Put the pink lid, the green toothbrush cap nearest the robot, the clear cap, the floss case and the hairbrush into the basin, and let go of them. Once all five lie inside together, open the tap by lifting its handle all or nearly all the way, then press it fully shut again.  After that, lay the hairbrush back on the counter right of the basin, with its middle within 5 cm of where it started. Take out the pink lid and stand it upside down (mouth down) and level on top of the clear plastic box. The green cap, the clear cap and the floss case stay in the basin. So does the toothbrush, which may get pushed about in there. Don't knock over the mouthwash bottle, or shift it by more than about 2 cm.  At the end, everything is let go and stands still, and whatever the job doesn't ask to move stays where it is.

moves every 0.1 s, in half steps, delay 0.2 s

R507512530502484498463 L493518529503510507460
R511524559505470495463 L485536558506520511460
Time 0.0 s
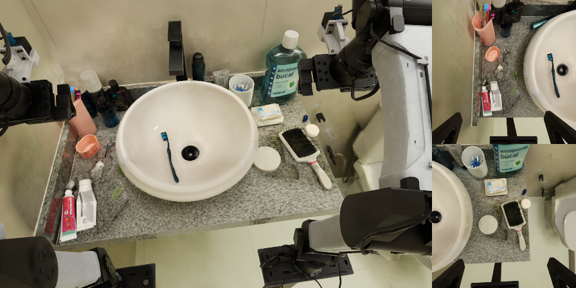C557 R557606354492589545599503511095 L419607332493589544599499517094

R522562589503452494480 L481576582499530514460
R527592605499438494500 L482604596495538515472
R525618594499422496500 L486622597493546517482
R517624583503410496500 L487626595494550519500
R512626565504396499500 L488624585496554520500
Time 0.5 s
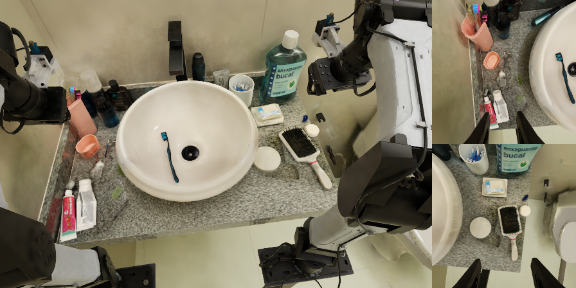C557 R562618365486591538595502530057 L417621342495591541600504503030

R514622557506388501500 L491626580498558520500
R531620554507384505500 L482622566497556516500
R546616549506382509500 L473616556496552511500
R559598554510390510500 L466586542499540508500
R562586550512398512500 L464562528501528504500
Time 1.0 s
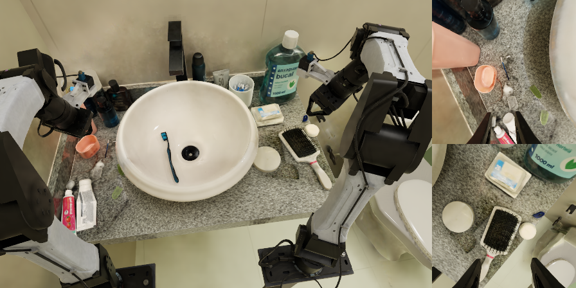C557 R569647377468593517563507577057 L414649355499595532595510471028

R544566537508418512500 L477530514504518501500
R528552524506436511500 L492512509504512499500
R504524501500458512500 L505506505501508496500
R490504486498476512500 L508508499499506494500
R483496481496486511500 L509508498499504494500
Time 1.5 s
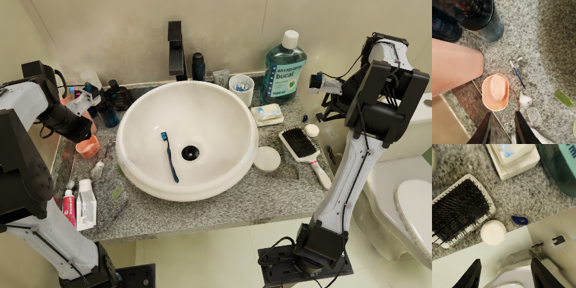C557 R583665390462592505518502598057 L408659359499595532590515459028

R485494481494492511500 L509508498499504494500
R485494483494496511500 L507508497497502493500
R486496485494498509500 L505508497
R488498488494500509500 L503506496
R493498493497500506500 L503500496
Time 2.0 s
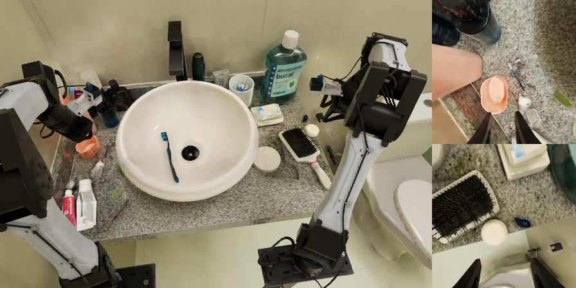C557 R582665389460592502510502599057 L408659360501595533589513457028

R497500495 L500496498
L500496498
L500496500
L500494502
L498494502
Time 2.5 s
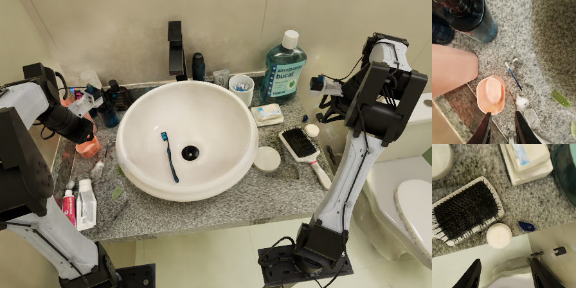C557 R581665388457590500510504599057 L409660359503595531589511457028

L498494502
L497494504
L497494504
L497494504
L492524511506494503500
L489552518509490504500
L489574516508490503500
L493586507502490502500
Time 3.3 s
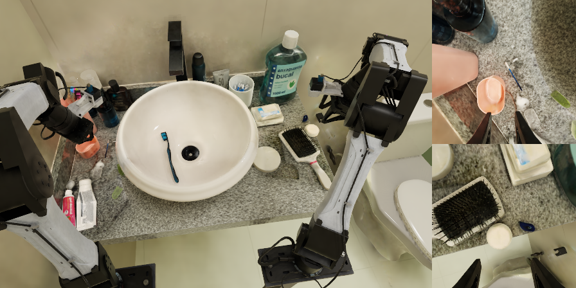C557 R581665388457590500510504599057 L409661360503595532590512457028

L493580505498492502500
L496570501496494501500
L496550499
L497534495
L499522494
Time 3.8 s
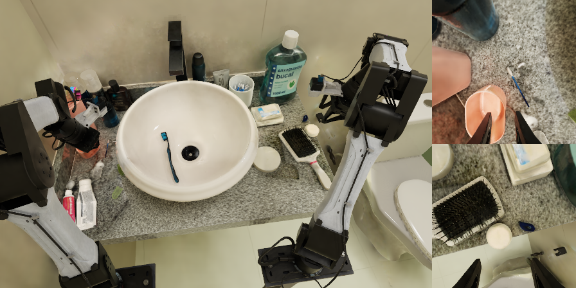C557 R581665388457590500510504599057 L408673361502594533591512460028

L499520494
L500520490
L500520490
L500518490
L501514494
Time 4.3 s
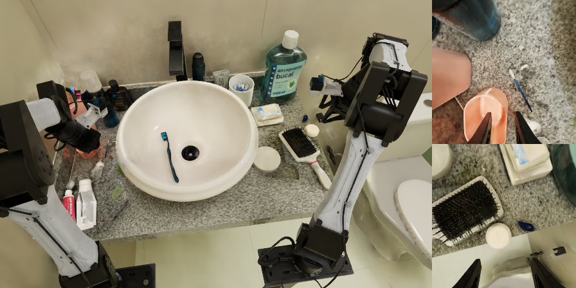C557 R581665388457590501510504599057 L408675361501594533591512461028

L501508496
hold
hold
hold
hold
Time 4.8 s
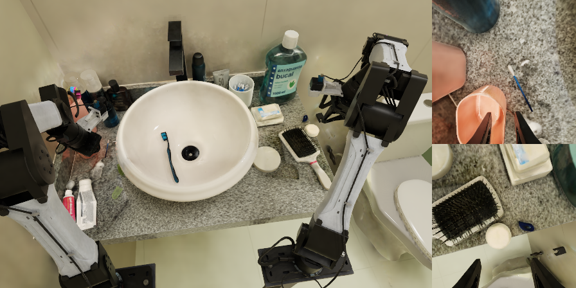C557 R581665388457590501510504599057 L407677360500595532592512462028

L500498500500500500472
L500498500500500500472
L500498500500500500490
hold
hold
hold
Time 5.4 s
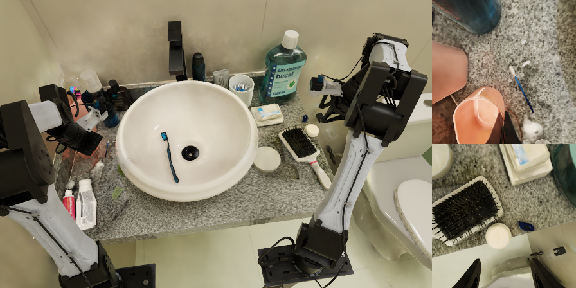C557 R581665388457590501510504599057 L407677361500595532592513462002

R494528501502500498500 L505476483494498497498
R491554502507500497500 L508454467491496494498
R485564495504502499500 L517422464493488495498
R486548499507502497500 L524392470496482497498
R490524512511502494500 L537354488508476503498
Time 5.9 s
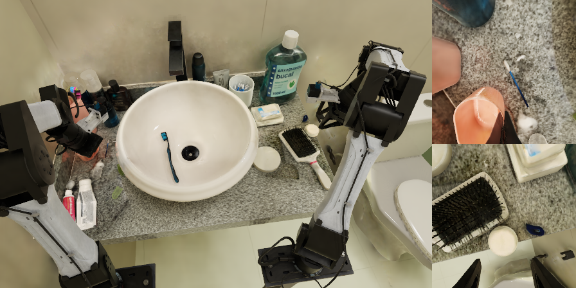C557 R580672385456590498510507599057 L409676357502596527592509462002

R490514519513500494500 L552334495513472505498
R489508518511500496500 L568330496515466505498
R487506514509500498500 L572334493515458505498
R490500510507500497500 L587356490518452503498
R490500510507500497500 L602378486520450502498
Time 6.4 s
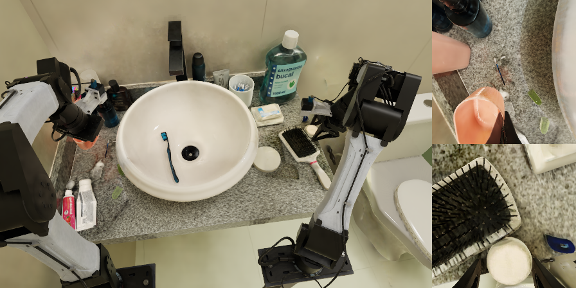C557 R578682384456590498510507599057 L419651355497595531596511475002

R490500510506498499500 L624418480521450498498
R490500510506498499500 L634444480521450496498
R490500510506498499500 L638476481521450494498
R490500510506498499500 L636500480522452492498
R490500510 L634524488520456491498
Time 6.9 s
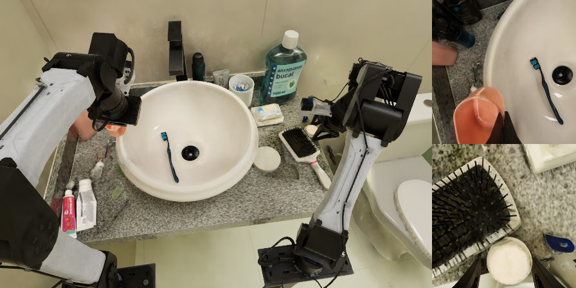C557 R578682384457590499511507599057 L448636353491592538599511495002

R490500510 L635544498516460489498
R490500510 L622568524512466490498
R495500507 L610584541510474492498
R497502506 L572586560509478494498
R497500504 L543580575509482496498
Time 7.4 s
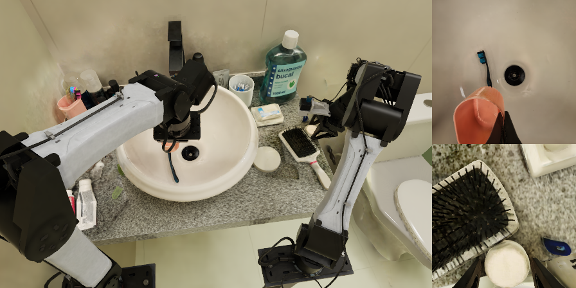C557 R577681384457590500511505599057 L479647348490592538599508509002

R498500502 L521560573511486494498
R496500501 L514544568513490494498
R496502501 L505532550513494496498
L500534533508496499498
L496522522506498501498
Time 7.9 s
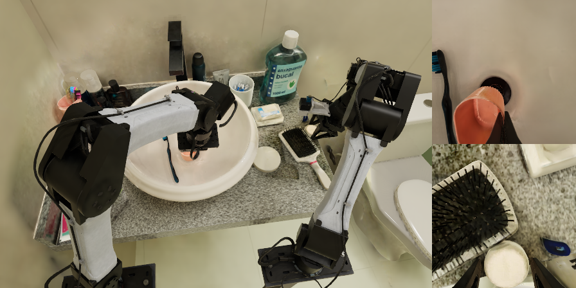C557 R577681384457590500511505599057 L486666356487593535598508517002

L492514513
L492504511
L494498511
L492498509
L492498509
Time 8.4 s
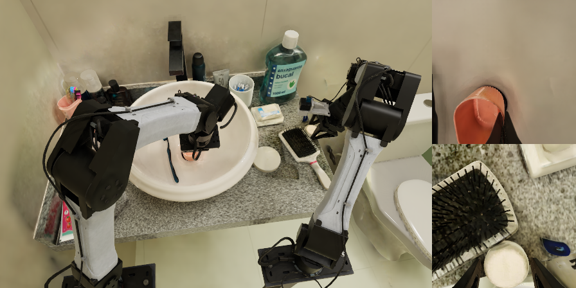C557 R577681384457590500511505599057 L487670358487592536598506518002

L493500507
L493500505
L495500503
hold
hold
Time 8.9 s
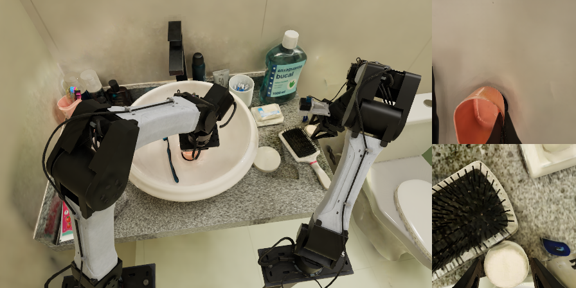C557 R577681384457590500511505599057 L486670359487592537598506518002

hold
hold
R496500501500500500460 L500500500500500500532
R498500502500500500460 L500500500500500500532
R500502500498500500460 L500500500500500500521
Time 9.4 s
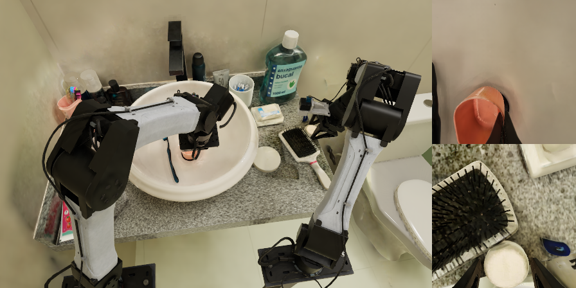C557 R577681385457590501511504599051 L486669359486592538598507519007

R502502498498500500460
R502502498498500500460
R502502498
R513478496496504501490 L494476487495500503500
R524454492492506501490 L489452472488500508500
R509430485490516498490 L492422456488506510500
R488410475488526498490 L501392449490510510500
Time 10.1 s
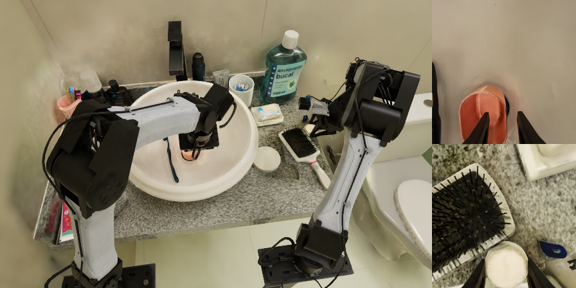C557 R577681385457590501510504599045 L485669359485592536598508518033

R444386451485536495490 L504374436492520509500
R410356439485542493490 L506364422493528507500
R386340434488546490490 L466364429493528505500
R384344436488550490490 L428366440491526504500
R388362435485556491490 L388378459489522502500
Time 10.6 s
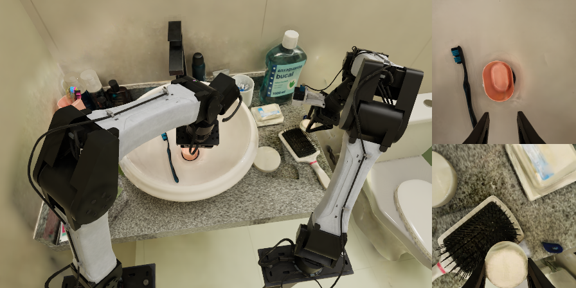C557 R568667380460592501524510597045 L485654350482593532598516508033

R391378431481562490490 L369388472488518498500
R384394434483566493490 L363406483491518496500
R377402439485568495490 L370418488491522492500
R368434441488564500490 L368440498496522491500
R362460444489562504490 L368458508500520490500
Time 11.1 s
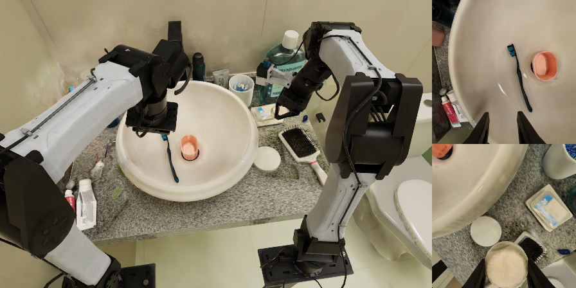C557 R540643371467594506548511587045 L460635346481594528598519502033

R364504444488554508490 L375500505502516490500
R367530451492548511490 L383536505502514490500
R378556453492542513490 L413580496500514490500
R384564458495534513490 L436606496500514490500
R396558469497528514490 L458614494500512488500
